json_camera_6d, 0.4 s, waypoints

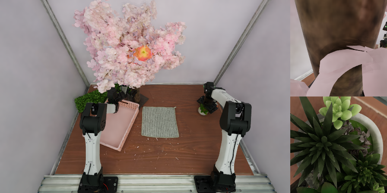R 470 88 937, 27 49 83, 51 66 -56, 90. L -76 -57 903, 80 -46 38, 60 60 -54, 53. Camera 797, 0 -64 -77
{"right": {"position": [0.470, 0.088, 0.937], "rotation": [0.817, -0.573, 0.069, 0.508, 0.658, -0.555], "gripper": 0.090}, "left": {"position": [-0.076, -0.057, 0.903], "rotation": [-0.022, -0.655, -0.755, 0.595, 0.598, -0.537], "gripper": 0.053}}

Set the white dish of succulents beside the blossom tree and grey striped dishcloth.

{"right": {"position": [0.472, 0.088, 0.938], "rotation": [0.816, -0.575, 0.062, 0.507, 0.658, -0.557], "gripper": 0.087}, "left": {"position": [-0.076, -0.057, 0.903], "rotation": [-0.022, -0.655, -0.755, 0.595, 0.598, -0.537], "gripper": 0.012}}
